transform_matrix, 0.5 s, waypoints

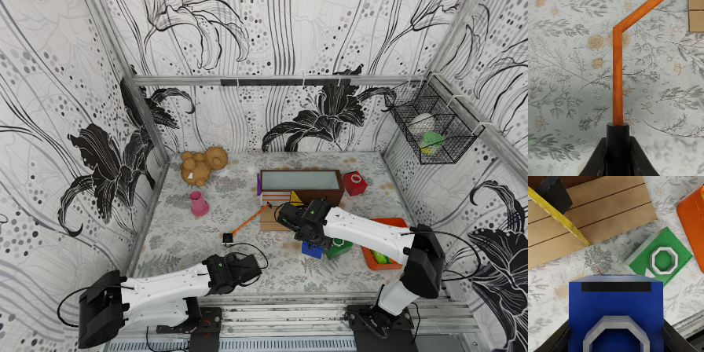R 219 -111 146, 33 -26 -91, -41 -91 11, 68. L 154 185 76, 56 8 -83, 5 -100 -6, 17. Camera -146 69 908, 64 -1 -77, -2 -100 0
right matrix: 0.854 -0.405 0.326 0.219 -0.333 -0.907 -0.256 -0.111 0.399 0.110 -0.910 0.146; gripper: 0.068
left matrix: 0.829 0.053 0.557 0.154 0.010 -0.997 0.079 0.185 0.560 -0.060 -0.827 0.076; gripper: 0.017

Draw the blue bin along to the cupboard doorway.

right matrix: 0.686 -0.662 0.301 0.268 -0.550 -0.743 -0.381 -0.171 0.476 0.096 -0.874 0.156; gripper: 0.059
left matrix: 0.834 0.024 0.551 0.178 0.016 -1.000 0.020 0.154 0.551 -0.007 -0.834 0.076; gripper: 0.000
